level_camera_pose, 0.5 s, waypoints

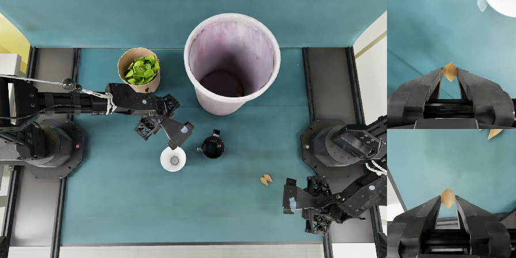R 337 772 -63, -7 99 -9, 18 10 98, 18. L -102 796 199, 2 100 1, -68 2 -74, 17. Camera 848, 1 98 22, 100 -1 0
R584693234493599491518510598018 L475699300502600501432502426017

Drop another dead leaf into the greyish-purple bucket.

R567658268457590490542529586000 L479661304529596508453521414000
